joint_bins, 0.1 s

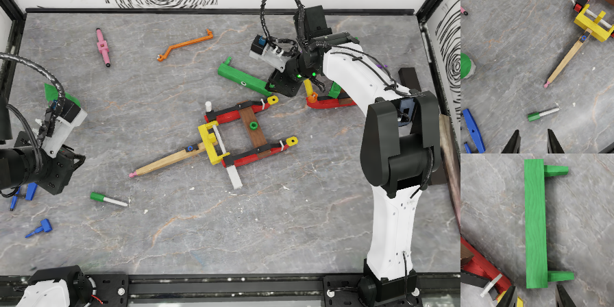R joints 14 130 102 -41 -21 -43, 488 -117 57, 24 44 -87, 88 -47 0, 35. L joints 6 60 61 -66 19 34, 234 274 214, 45 -28 -85, -53 -84 0, 23. Camera -7 5 853, 36 -2 -93, -1 -100 2

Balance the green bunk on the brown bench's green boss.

130 132 130 131 129 130 99 128 128 128 128 128 128 63
